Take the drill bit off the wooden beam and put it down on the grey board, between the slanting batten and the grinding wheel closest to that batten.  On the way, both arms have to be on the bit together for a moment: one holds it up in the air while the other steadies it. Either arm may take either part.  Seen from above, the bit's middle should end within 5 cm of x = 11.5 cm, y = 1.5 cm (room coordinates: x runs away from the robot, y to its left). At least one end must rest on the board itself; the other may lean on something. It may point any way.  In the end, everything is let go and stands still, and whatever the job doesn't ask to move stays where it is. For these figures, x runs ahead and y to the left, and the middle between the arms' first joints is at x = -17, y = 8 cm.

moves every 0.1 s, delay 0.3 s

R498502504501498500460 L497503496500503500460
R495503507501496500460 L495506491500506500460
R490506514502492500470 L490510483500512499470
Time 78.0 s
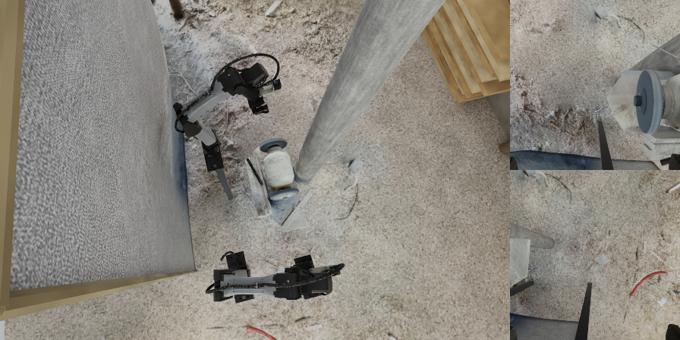C574 R555794236543590511527499404093 L512792408548587512524500403093

R487507521503488499490 L488510476500517497491
R484508527505484498495 L486512469499523495495
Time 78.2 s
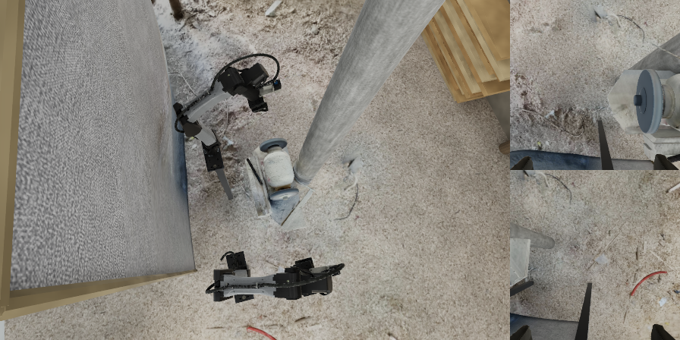C574 R555795236542590511527499404054 L511793408547588511524500403054

R484508530506482497500 L486514465499526494500
R484508531506481497500 L487517463499529494500
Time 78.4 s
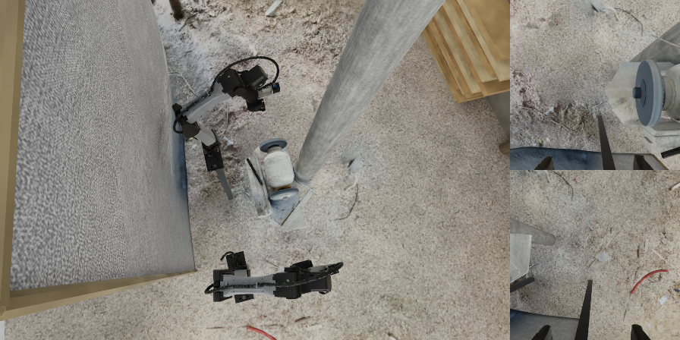C574 R553797239540591513531500405045 L508796405546588508518499402045

R485508533506480496500 L488518462499530494500
R485508533507480496500 L490518462499531494500
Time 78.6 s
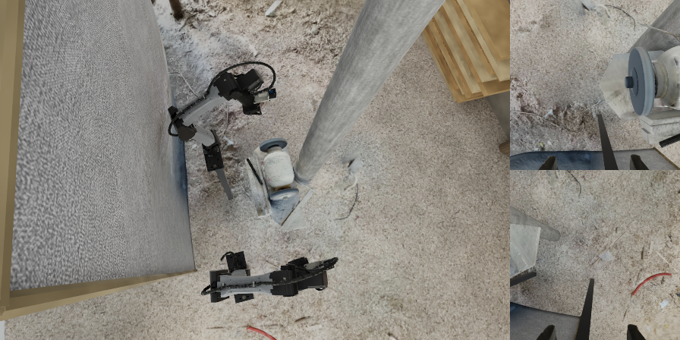C574 R549798242539590518538502408045 L505799401548588502508498400045

R485509533507480497500 L490519462499531494500
R485508533507480497500 L491520462499531494500
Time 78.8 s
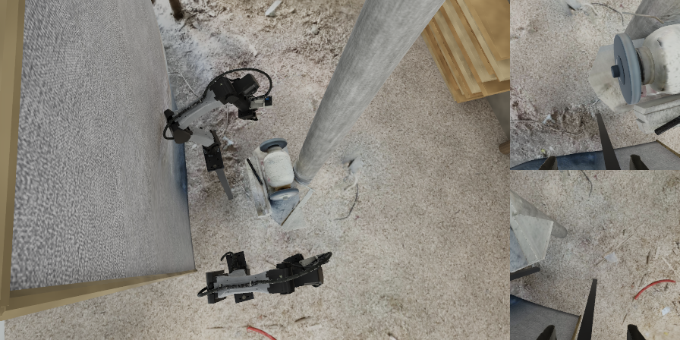C574 R546800247537590523547504412045 L502803396548587495495497400045

R485508533507480497500 L490521462498531494500
R484508533507480497500 L491522463498530494500
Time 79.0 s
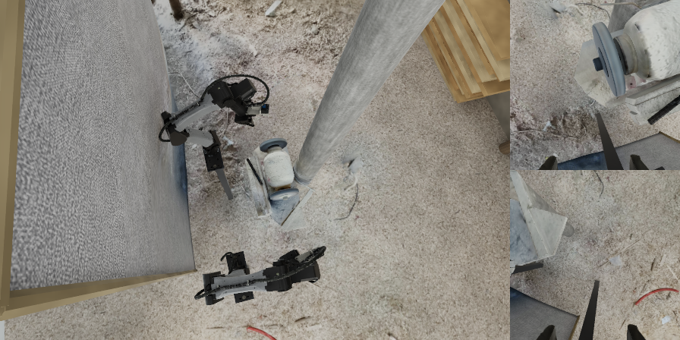C574 R543802251535589529555506417045 L499807391548587488482496402045

R483508533508480497500 L491523463498530494500
R483508533508480497500 L493525464497530493500
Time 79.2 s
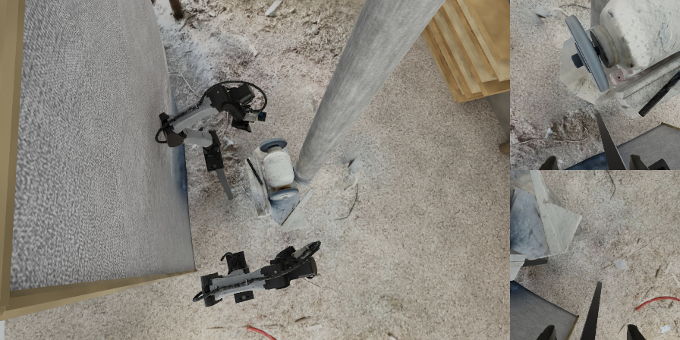C574 R541804256532589534563507422045 L497811385546587481468496405045

R483508533508481497500 L494526465497530493500
R483508533508481497500 L496528467497529493500
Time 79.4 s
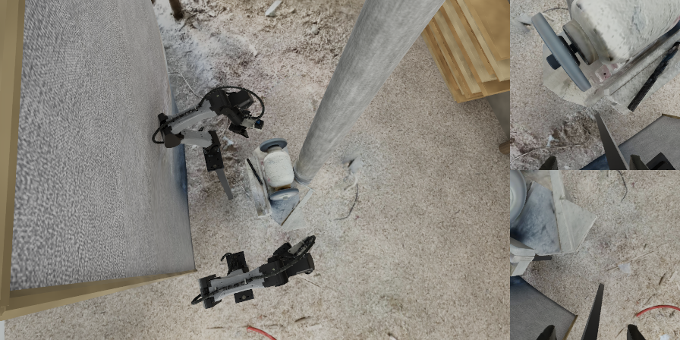C574 R538806260528588539570509429045 L495816381543586474455495411045

R483507533508481497500 L498528467497529493500
R489503524507486497500 L500517476497521494500
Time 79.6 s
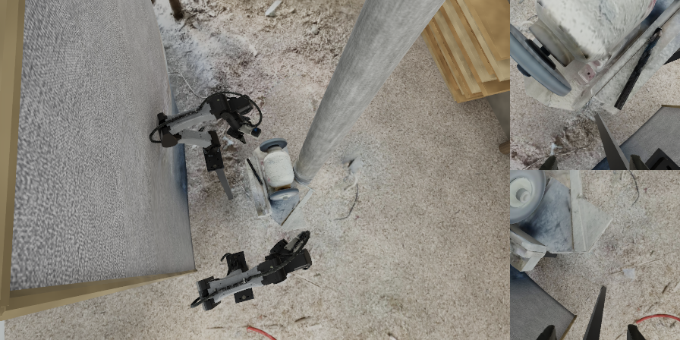C574 R534809265525587543576510436045 L493822376540585467443495418045

R491502522506488498500 L503515480497518494500
R492501520506489498500 L505514483497516494500
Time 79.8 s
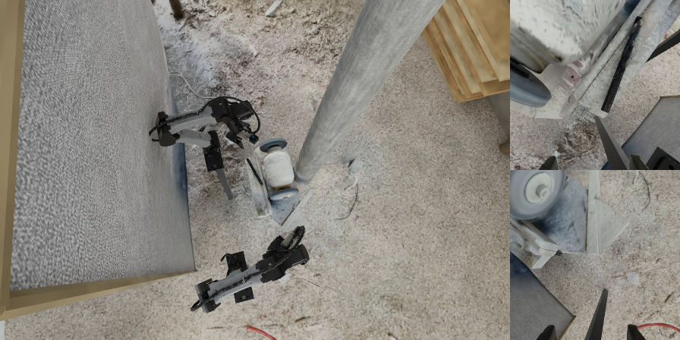C574 R531811269521586547582511443045 L491828371535585461432494427045

R490502520506489498500 L503518482496516495500
R491502517506490499500 L503516484496514496500
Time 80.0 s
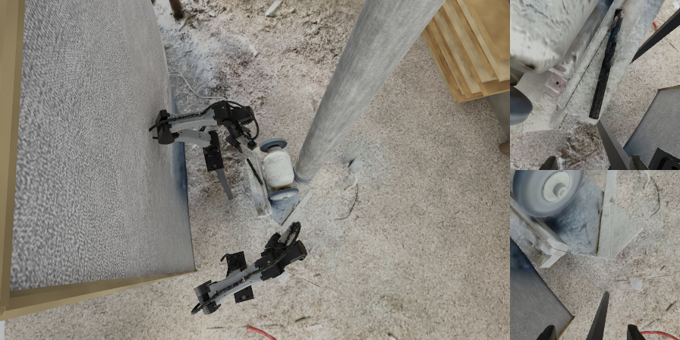C574 R530811272519585550585512448045 L491830369533584458426496432045

R494500513505493499500 L504508487497511495500
R495499512505494499500 L504506489497509496500
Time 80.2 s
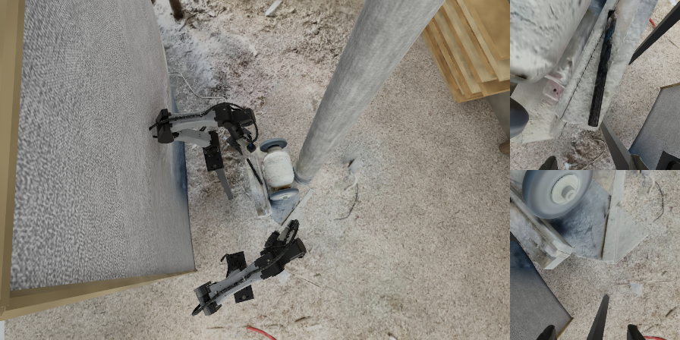C574 R528812274516584552587512453045 L491834367531584456422496438045

R495499511504494499500 L503505490497508496500
R495500511504494499500 L502506490496508498500
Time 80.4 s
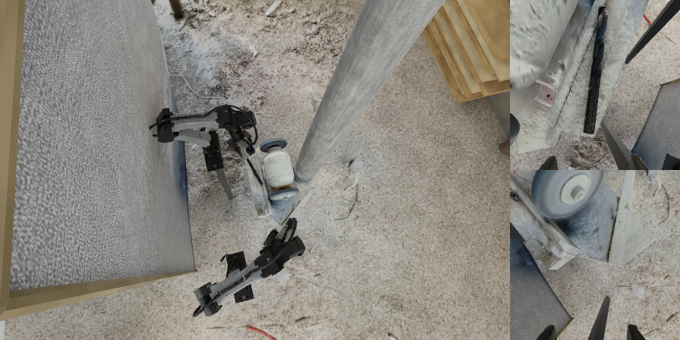C574 R528813276515583553589513455045 L492837366530584454419497442045

R495500510504494499500 L502506489496508498500
R495500510504495499500 L502506489496508498500
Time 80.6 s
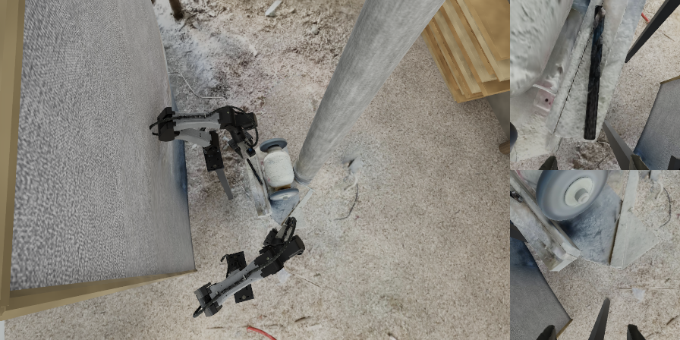C574 R527813277514583554589513457045 L492838365529583453417497444045

R494500509504495499500 L501506489496507498500
R495499509504495499500 L500505491496507498500
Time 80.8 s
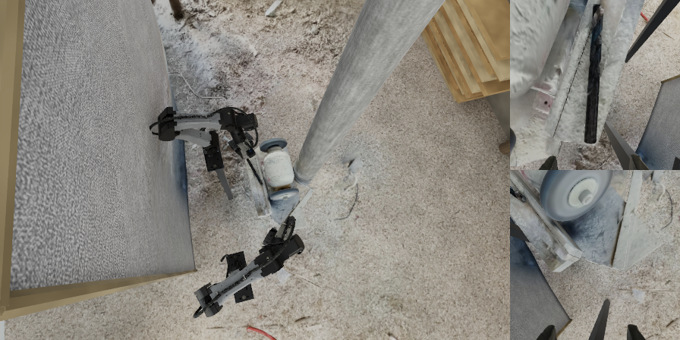C574 R527813278514583555590513459045 L493839365528583452416498446045

R496498507503496500500 L500502491496505498500
R497498506503496500500 L500500492496504499500
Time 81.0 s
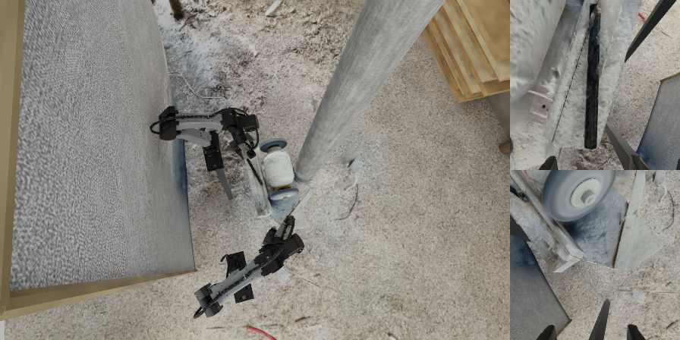C574 R526814278513582555591513460045 L493841364527583451415497448045

R497498506503497500500 L499498492496504499500
R497498506503497500500 L498497493496503499500
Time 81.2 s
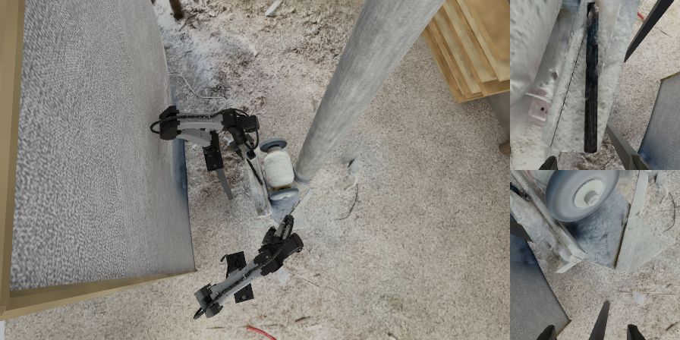C574 R526814279513582556591513461045 L493842364527583451414498449045

R497498506503497500500 L498497493497503500500
R498498505503497500500 L498497493497503500500
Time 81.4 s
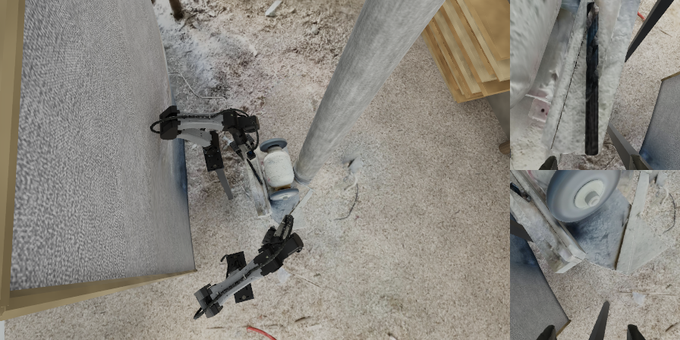C574 R526814279513582556591513461045 L494842364527583451414498450045

R498498505503497500500 L498497493497503500500
R498498505503497500500 L498497494497503500500
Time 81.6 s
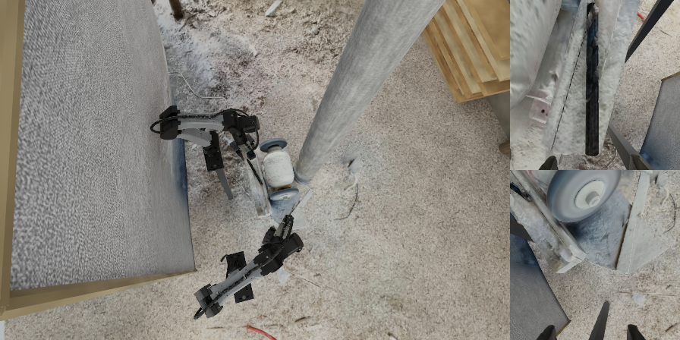C574 R526814279512582556591513461045 L494842364527583451413498450045

R498498505503498500500 L498497494497502500500
R498498505503498500500 L498497494497502500500
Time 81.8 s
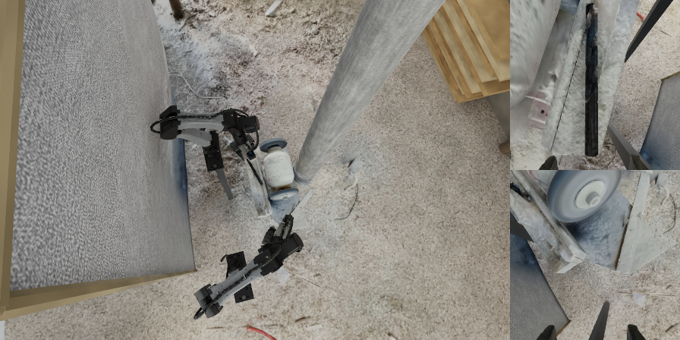C574 R526814279512582556591513462045 L494842364527583451413498450045

R498499504 L498497494497502500500
R498499504 L498497494497502500500
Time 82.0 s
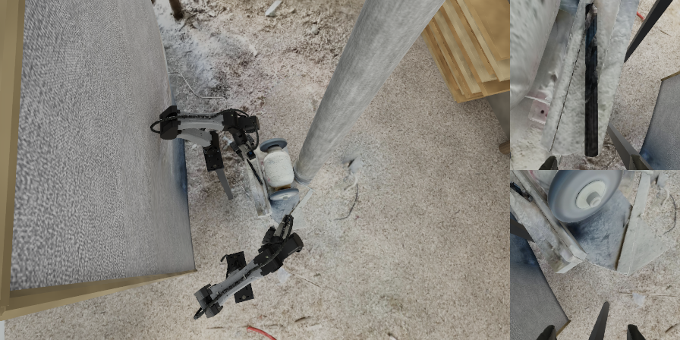C574 R526814279512582556592513462045 L494842364527583451413498450045

R498500503 L498497494497502500500
R498499503 L498497494497502500500
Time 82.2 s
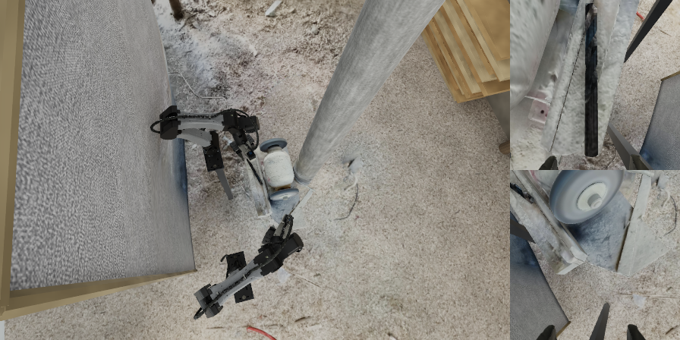C574 R526814279512581557592513462045 L494842364527583451413498450045

R498499503 L499498495497502500500
R498499503 L499498497
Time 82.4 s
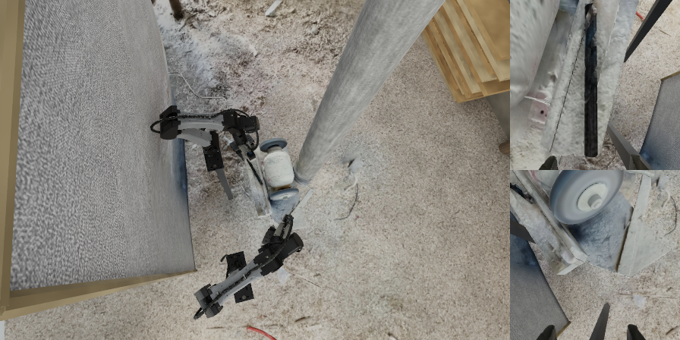C574 R526814279512581557592513462045 L493842363526583450413498451045

R498499503 L499499498
R498499503
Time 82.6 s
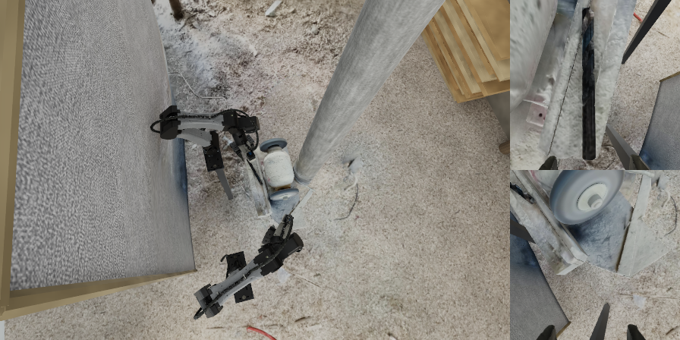C574 R526814279512581557592513462045 L493842363526582449413498451045

R498499503
R498499502
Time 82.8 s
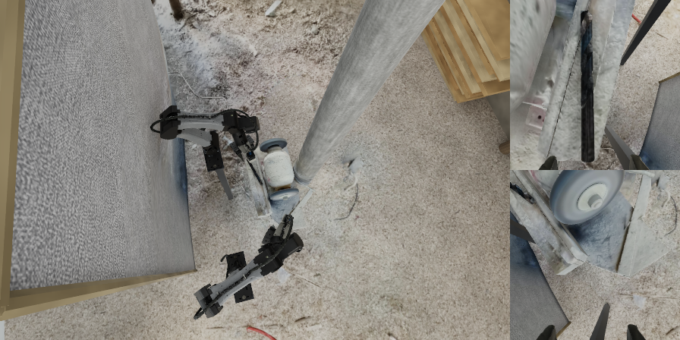C574 R526814279512581557592513462045 L493842362526582448412497452045

hold
hold
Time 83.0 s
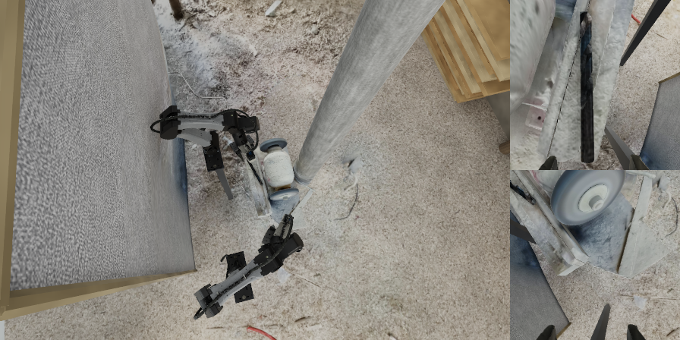C574 R526814280511581558592513463045 L493842362526581448412497452045

hold
hold
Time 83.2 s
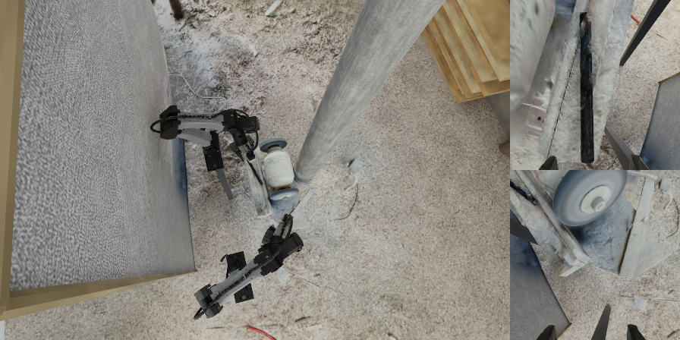C574 R525813280511581558592513463045 L493842362526581448412497452045

L500502500
L502505499
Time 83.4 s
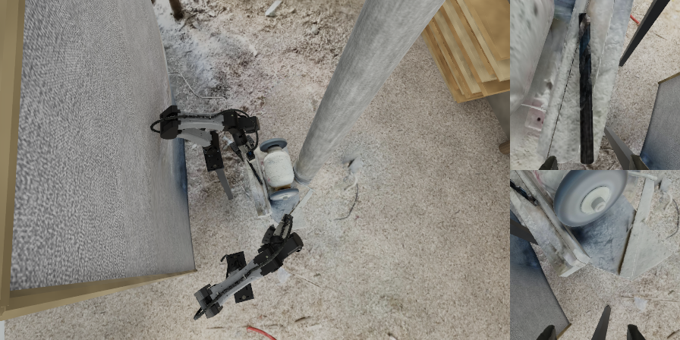C574 R525813280511580558592513463045 L493842362526581447412497453045

L503506499
L504508498
L505509498
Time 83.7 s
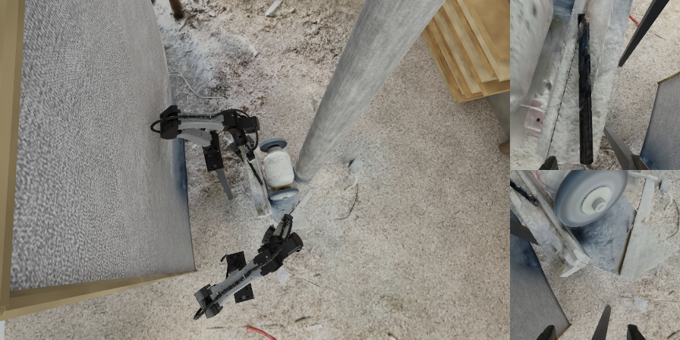C574 R525813280511580558592513464045 L493842362525581447412497453045

L505509498
L506509498
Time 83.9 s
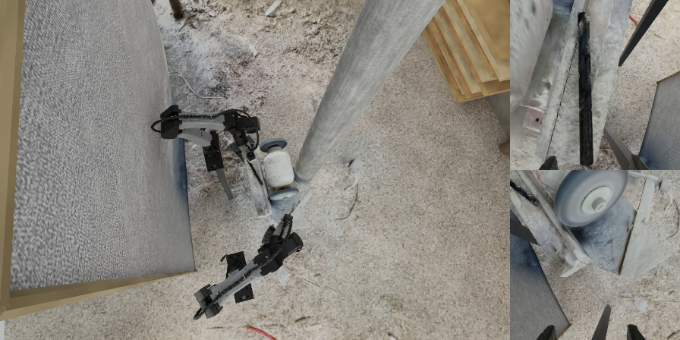C574 R525813280511580558592513464045 L494843362525581447412496453045

L506509498
L505508498
